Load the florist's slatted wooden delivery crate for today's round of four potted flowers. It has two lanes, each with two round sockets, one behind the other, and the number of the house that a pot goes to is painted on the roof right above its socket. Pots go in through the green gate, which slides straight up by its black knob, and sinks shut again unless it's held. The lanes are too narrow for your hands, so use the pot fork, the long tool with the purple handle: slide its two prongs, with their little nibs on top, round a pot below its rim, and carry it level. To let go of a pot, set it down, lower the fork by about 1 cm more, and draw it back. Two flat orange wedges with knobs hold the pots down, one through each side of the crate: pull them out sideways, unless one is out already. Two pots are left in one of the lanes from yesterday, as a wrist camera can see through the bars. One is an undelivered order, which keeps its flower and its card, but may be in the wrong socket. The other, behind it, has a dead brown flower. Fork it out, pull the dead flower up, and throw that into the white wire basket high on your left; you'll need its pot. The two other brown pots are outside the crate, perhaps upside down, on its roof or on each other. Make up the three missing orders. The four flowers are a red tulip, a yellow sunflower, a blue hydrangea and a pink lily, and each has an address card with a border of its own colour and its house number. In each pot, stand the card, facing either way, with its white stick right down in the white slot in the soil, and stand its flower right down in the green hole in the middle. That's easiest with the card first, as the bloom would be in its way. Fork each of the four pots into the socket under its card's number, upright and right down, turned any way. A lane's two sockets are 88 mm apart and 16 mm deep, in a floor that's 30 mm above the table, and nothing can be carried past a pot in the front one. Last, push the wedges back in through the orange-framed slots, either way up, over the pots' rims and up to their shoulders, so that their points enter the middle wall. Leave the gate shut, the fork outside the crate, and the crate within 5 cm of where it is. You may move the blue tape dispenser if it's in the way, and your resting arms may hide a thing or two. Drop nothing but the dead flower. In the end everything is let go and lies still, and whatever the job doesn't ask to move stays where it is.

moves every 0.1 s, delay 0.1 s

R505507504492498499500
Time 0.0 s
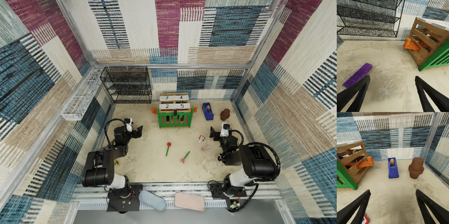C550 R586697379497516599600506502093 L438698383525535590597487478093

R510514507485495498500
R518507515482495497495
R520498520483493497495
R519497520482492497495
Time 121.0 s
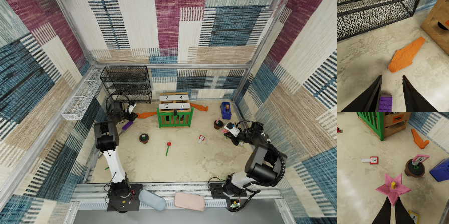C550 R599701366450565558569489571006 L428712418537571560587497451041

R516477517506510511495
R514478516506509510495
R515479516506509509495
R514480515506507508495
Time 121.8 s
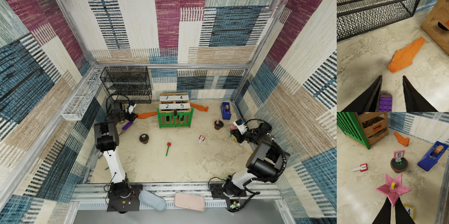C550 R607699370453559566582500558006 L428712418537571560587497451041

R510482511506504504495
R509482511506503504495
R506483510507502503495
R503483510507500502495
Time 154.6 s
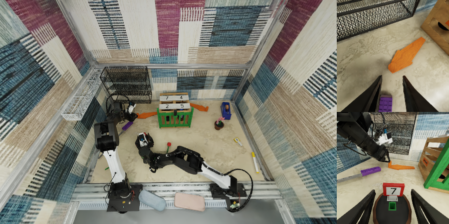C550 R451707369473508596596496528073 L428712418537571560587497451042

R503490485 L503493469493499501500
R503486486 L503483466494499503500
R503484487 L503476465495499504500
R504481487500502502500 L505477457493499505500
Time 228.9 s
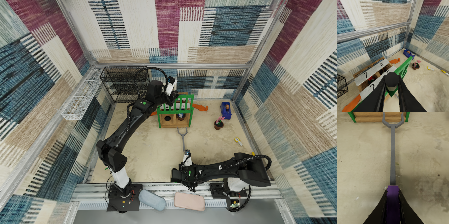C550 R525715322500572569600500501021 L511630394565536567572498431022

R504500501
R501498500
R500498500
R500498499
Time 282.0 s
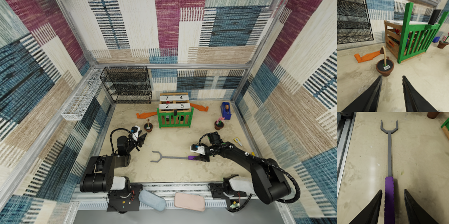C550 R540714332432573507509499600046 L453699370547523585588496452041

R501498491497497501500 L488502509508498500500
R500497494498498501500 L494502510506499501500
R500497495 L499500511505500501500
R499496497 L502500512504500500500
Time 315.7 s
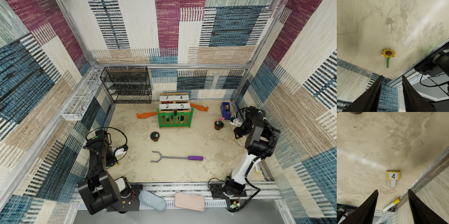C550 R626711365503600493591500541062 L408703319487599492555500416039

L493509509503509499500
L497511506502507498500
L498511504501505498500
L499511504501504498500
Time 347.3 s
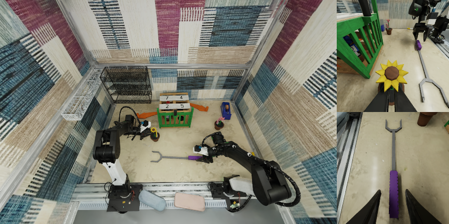C550 R543714330431572503506501600051 L473698368593534509510500400006

L499494501504499501494
L499494501504499500494
L499497501
hold
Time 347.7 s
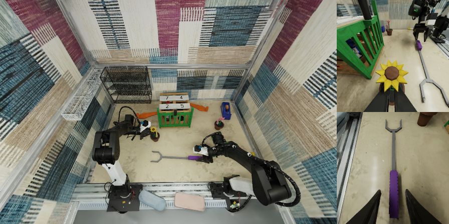C550 R543714330431572503506501600051 L473697368593534511510504401006

hold
hold
hold
hold
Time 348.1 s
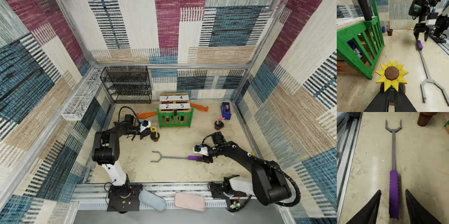C550 R543714330431572503506501600051 L473697369593534512511505401006

L500505499498500500494
L500509499496500500494
L500513499495500500494
L500517499493500500494
L500520499492500500494
L500521499492500500494
L500518499493500500494
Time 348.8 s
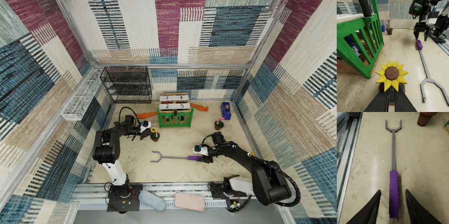C550 R543714330431572503506501600051 L473700368593534510511501401006

L500517499493500500494
L500518499493500500494
L500518499493500500494
L500515499494500500494
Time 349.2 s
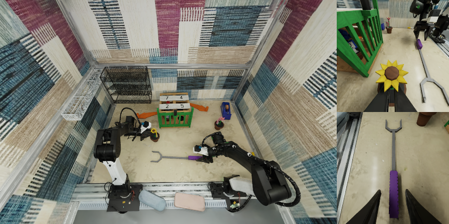C550 R543714330431572503506501600051 L473702368594534509511498401006

L500512499495500500494
L500509499496500500494
L500509499496500500494
L500508500497500500494
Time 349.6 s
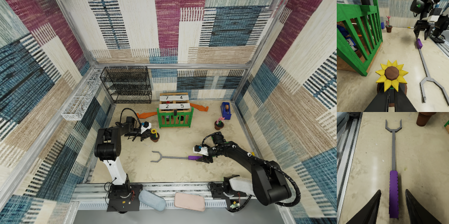C550 R543714330431572503506501600051 L473704368594534509511496401006

L499506500
L499506500
L499506500
L499506500499500503494
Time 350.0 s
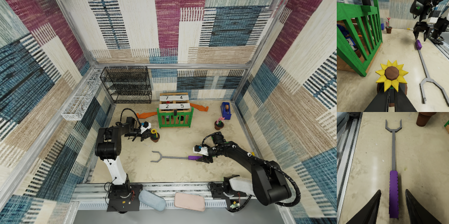C550 R543714330431572503506501600051 L473704368594532508510495401006

L499506500499500503494
L499506500499500503494
L499505500499500503494
L499505499
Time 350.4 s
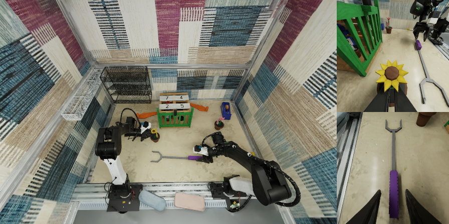C550 R543714330431572503506501600051 L473704368594532508510494401006

L499504499
L499504499
L499504499
L499504499
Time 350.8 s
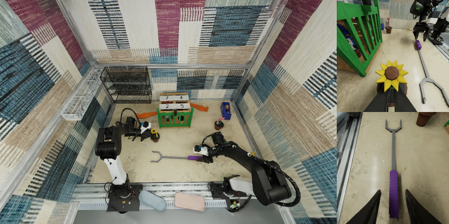C550 R543714330431572503506501600051 L473704368594532508510494401006

L499504499
L499504500
L499504500
L499504499
L499504499
L499504499
L499504500500499501524
L499504500500499501524
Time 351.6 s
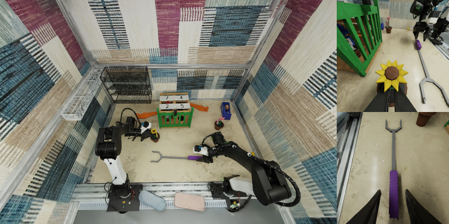C550 R543714330431572503506501600051 L473705368593535508510494401012

L500502499500500500518
L503486502503501494500
L504484502503501494500
L504484502503501494500
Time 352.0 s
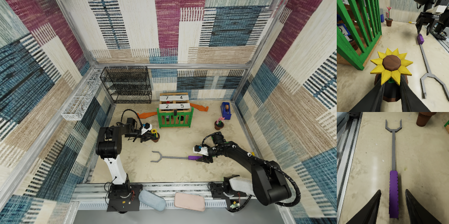C550 R543714330431572503506501600051 L472709367591540507512492401029

L496484501502501494500
L489483499502501494500
L484483496502501495500
L481487491501502495500
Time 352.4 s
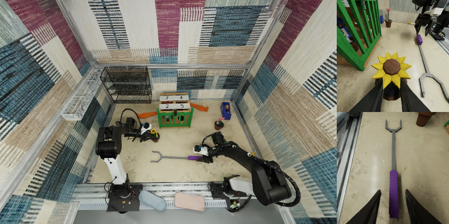C550 R543714330431572503506501600051 L470707368592539507511493401029

L474488493501500495500
L466488497501497495500
L473489499501497495500
L485484485500495495505
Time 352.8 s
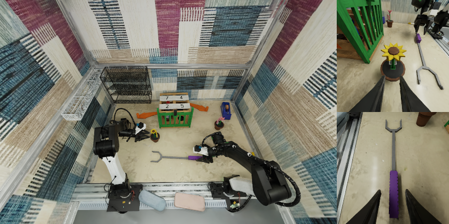C550 R543714330431572503506501600051 L459705368592539511514494401029

L497480470500493495505
L502477465500492496500
L504468472503489496500
L505466481504487497500
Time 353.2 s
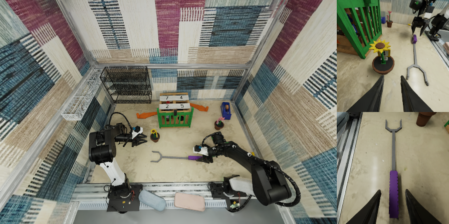C550 R543714330431572503506501600051 L459702357591539515520492402033

L507469485502486496508
L508470492502486496508
L508471500501486496507
L510473503501486497500
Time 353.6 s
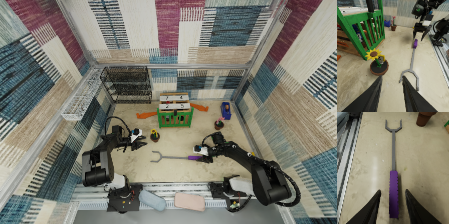C550 R543714330431572503506501600051 L462694350588538528533494406042

L510475508501486498505
L510475512501484499500
L512474519501482499505
L513473523502481499500
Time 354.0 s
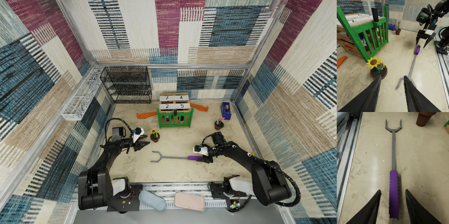C550 R543714330431572503506501600051 L467687350584538538543494410047

L519469531503479499500
L523466537504478499500
L525466540505479498500
L523462544506480498500
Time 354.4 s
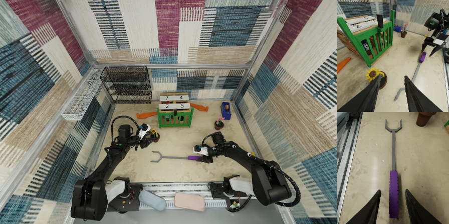C550 R543714330431572503506501600051 L477683355578541547554493416049

L520461545508481497500
L521463544508483497500
L523466542508485497500
L524466542508486497500
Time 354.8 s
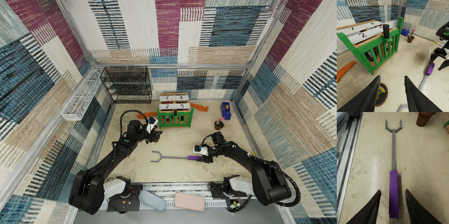C550 R543714330431572503506501600051 L486678365571542556564494423049

L525465542509488497500
L523465538509490496500
L520467534509492496500
L517470529508493496500
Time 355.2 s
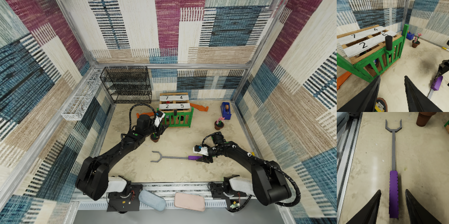C550 R543714330431572503506501600051 L495674374567542562569496428049

L513472523508494496500
L511476520508496496500
L509479518507497496500
L509481518507497496500
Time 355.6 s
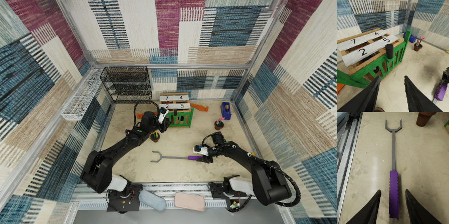C550 R543714330431572503506501600051 L499673378565542563571496430049

L510480516507498496500
L510479515508498496500
L509478515508498495500
L509478516508498495500
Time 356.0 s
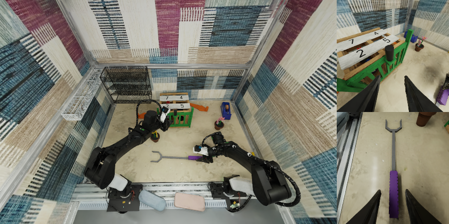C550 R543714330431572503506501600051 L501674380564542564571496430049

L507478514507498495500
L506477512508499496500
L504477510508499496500
L504477509508499496500
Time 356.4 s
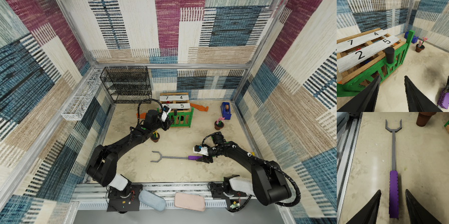C550 R543714330431572503506501600051 L502674381564542564572496430049

L504478509507499496500
L504478509508499496500
L503481508507499496500
L502487505505499497500
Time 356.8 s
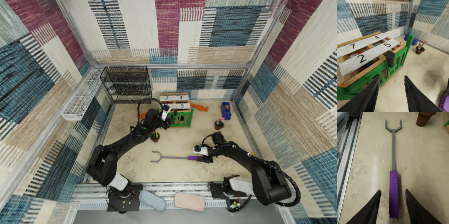C550 R543714330431572503506501600051 L503670383565538566572498431049

L501493502
L500497501
hold
hold
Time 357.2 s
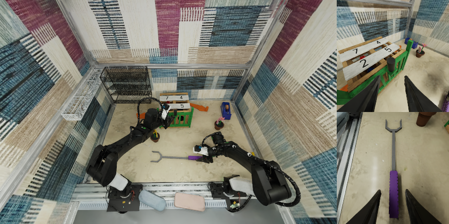C550 R543714330431572503506501600051 L503668384565535567572499431049

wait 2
R494505505502501500500 L504503506
R487509510504502501500 L508504513
R483515509503502500500 L512506518
R485520505 L513507517
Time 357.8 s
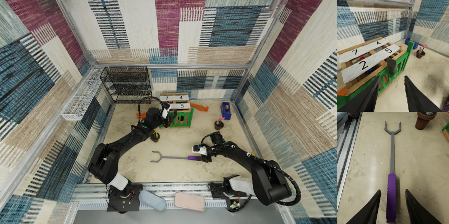C550 R540714332430571505505497600051 L505669387565535567572498431049

R489521502498503499500 L512506513
R492518502499503499500 L510503510
R494515501499503499500 L508502508
R496514498 L506501506
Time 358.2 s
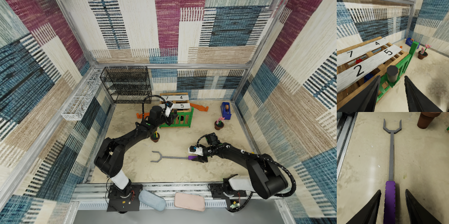C550 R536718333430571505505497600051 L509671391565536567572498431049

R497514497498502499500 L506503506
R498515496497502499500 L506504505499501500500
R498516495496501499500 L506504506
R499514495497501499500 L505504504
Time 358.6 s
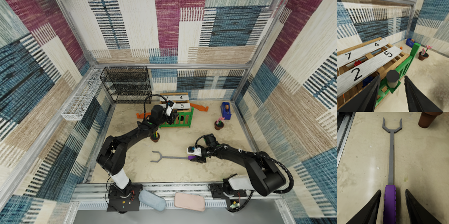C550 R534720332430571505505498600051 L510672393565535567572498431049

R500511496497501499500 L503504501
R501508496 L502504499
R502508496 L502503499
R502508496 L502503499
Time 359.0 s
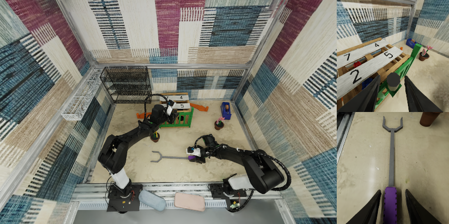C550 R534721332430571505505499600051 L511672394565535567572498431049

R503508496 L502503499
R503507496 L501502499
R502504497
R501502499
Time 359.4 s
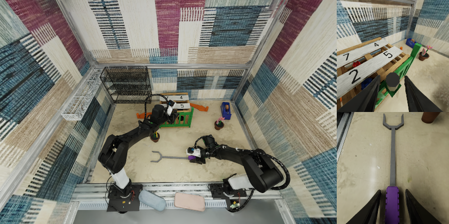C550 R534723331431572504506500600051 L511672394565536567572498431049

hold
hold
hold
R500500500500500499460 L501501499
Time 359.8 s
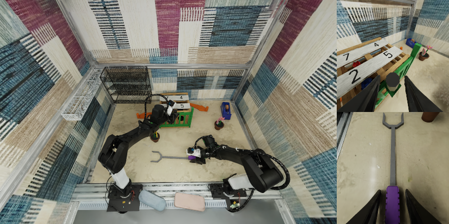C550 R534723331431572504506500600051 L511672394565536567572498431049

R500500500500500499460 L502501498
R500500499500500500468 L502501498
R500500500500500500480
R500500500500500500480
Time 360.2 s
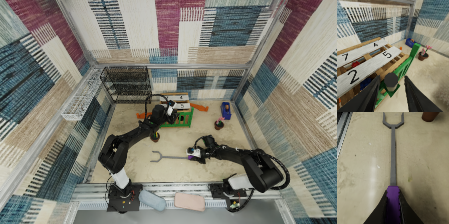C550 R534723331431572504506500600021 L512672393566536567572498430049

R500500500500500500480
L499501500500500500460
L499501500500500500460
L499501500500500500470
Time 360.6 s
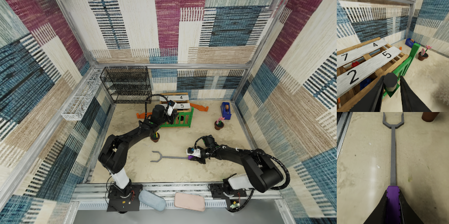C550 R534723331431572504506500600021 L511672394565536567573498431022

L501501499500501500479
L501501499500501500479
L501501499500501500479
R505490492498499499490
R510481485495497498490
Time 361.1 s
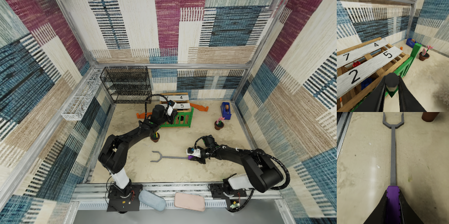C550 R534723331431572504506501600021 L511672394565536567573498431022

R523479490495504498490
R533480500497510499490
R538483509499514500490
R535486505499517500490
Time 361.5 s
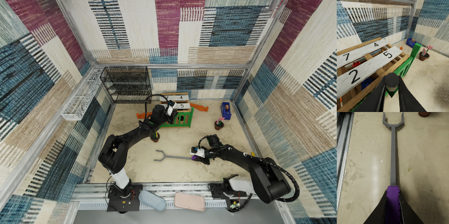C550 R544718331434575508517504598021 L511672394565536567573498431022

R532489498498518501490
R523490492500521501490 L500498497498501501490
R517492490500524501490 L499495496497500501490
R506493489500523500490 L499481496496500502490
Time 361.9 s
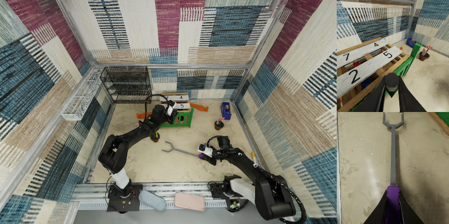C550 R553716330438575524538502592021 L511672394565536567573499431022

R499493490500522500490 L498469496496500501490
R493494492499520501490 L498455495496500500490
R493495495500521501490 L498444495
R496496500500519501490 L498445495500499497490
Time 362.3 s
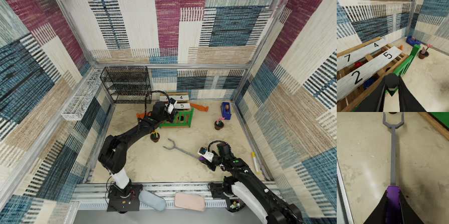C550 R550714324443574534551499586021 L511667394563543565572499431022

R491490502501517503490 L498441495501499496490
R485485504503516504490 L498439495502499496490
R484483504504513505490 L498442495502499495490
R483485502505509505490 L499443495502499495490
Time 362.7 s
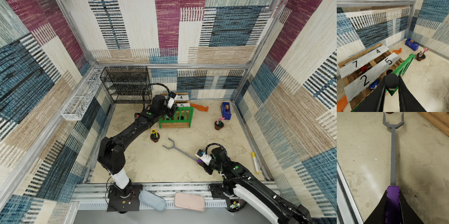C550 R545714320446576536556501583021 L511654394563543565572499430022

R486486503505508505490 L499446496503499495490
R484487501505505505490 L499447496503499495490
R484488500505503505490 L499452496503499495490
R488488505505504505490 L499462496503499494490
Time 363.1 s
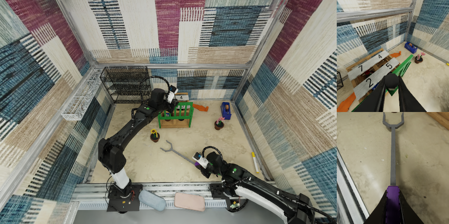C550 R542714316447576537557501582021 L511644394563543565572499431022

R491488509505505505490 L500465497504499494490
R493487511505505506490 L500466497504499494490
R493486511505503506490 L500463497505499494490
R492486510505502506490 L500463498505499494490
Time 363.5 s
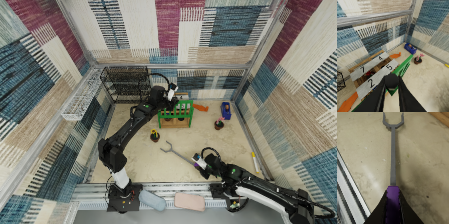C550 R541714316448577538559500581021 L511641394563543565572499431022

R492486510505502506490 L500464498505499493490
R492487508505501506490 L500463498505499493490
R494489507504501504490 L501463498506499493490
R496492504503500503490 L501464498506499493490
